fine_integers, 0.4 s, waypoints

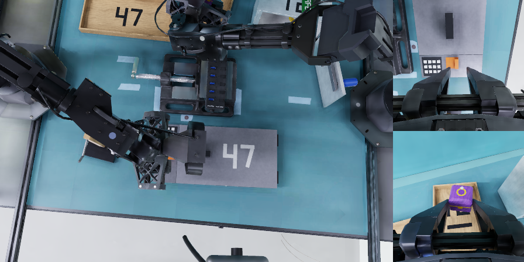R 238 14 81, 81 -28 -51, -31 -95 3, 38. L -174 78 107, 1 -26 -96, -100 -3 0, 25. Camera -250 14 790, 20 1 -98, 8 -100 1
23791,1405,8139,25568,-3837,14430,3809,-17357,7817,10741,21085,-20500,2809,2521

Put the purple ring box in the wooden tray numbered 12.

26139,1894,7153,25851,-3979,14610,2670,-17355,7819,10741,21085,-20490,2809,2422
